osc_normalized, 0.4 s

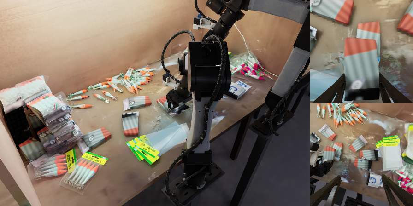R 328 -147 238, 39 14 -91, 34 -94 0, 88. L 281 58 59, 32 4 -95, 2 -100 -4, 66. Camera -257 588 705, 61 -47 -65, -61 -79 -1

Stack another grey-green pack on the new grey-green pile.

[0.000, -0.002, 0.003, 0.001, -0.004, 0.000, -0.89, 0.000, 0.000, -0.003, 0.004, 0.002, -0.002, -0.18]
